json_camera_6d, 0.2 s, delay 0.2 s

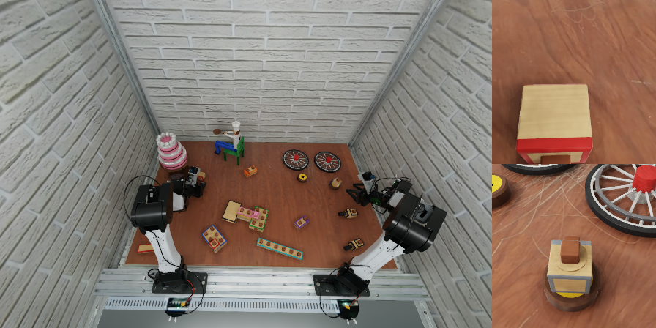R 501 115 951, -49 -26 83, 83 -44 35, 49. L -238 95 1034, 27 -29 92, 95 25 -20, 53. Camera 889, 1 -62 -79
{"right": {"position": [0.501, 0.115, 0.951], "rotation": [-0.273, -0.860, -0.431, 0.826, -0.440, 0.354], "gripper": 0.049}, "left": {"position": [-0.238, 0.095, 1.034], "rotation": [0.169, -0.924, -0.343, 0.949, 0.247, -0.198], "gripper": 0.053}}

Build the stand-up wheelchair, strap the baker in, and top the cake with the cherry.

{"right": {"position": [0.501, 0.116, 0.951], "rotation": [-0.273, -0.860, -0.431, 0.826, -0.439, 0.354], "gripper": 0.050}, "left": {"position": [-0.242, 0.068, 1.045], "rotation": [0.170, -0.902, -0.396, 0.956, 0.248, -0.154], "gripper": 0.053}}
